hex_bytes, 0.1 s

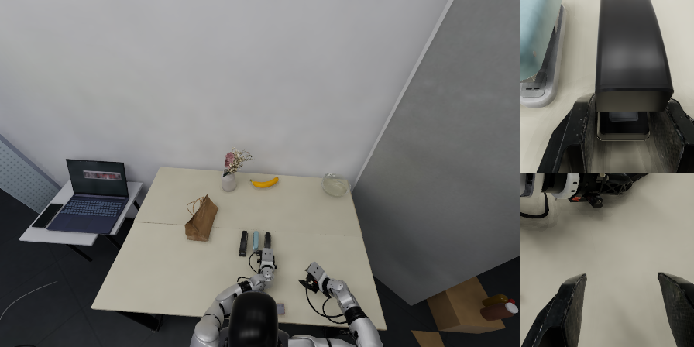R 205 965 316, -61 63 48, 63 0 78, 46. L 59 1048 442, 5 53 85, 100 -1 -5, 32. Camera 1057, 2 74 68, 100 -2 0

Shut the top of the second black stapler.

80080080080080080070C800800800800800800FFF
